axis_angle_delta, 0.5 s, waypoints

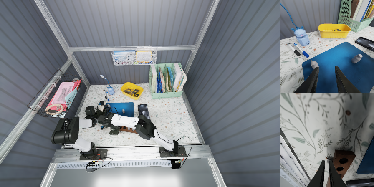R 158 137 42, 0 -1 -100, 100 -9 0, 10. L 375 240 83, 79 -50 -36, -54 -84 1, 41. Camera -130 -60 892, 63 -1 -77, -3 -100 -1

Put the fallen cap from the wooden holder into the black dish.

right position: -0.2 -0.4 -1.4; rotation: -0.01 -0.04 -1.00 6.6; gripper: 3.1
left rotation: 0.02 0.82 0.58 0.1; gripper: 4.1
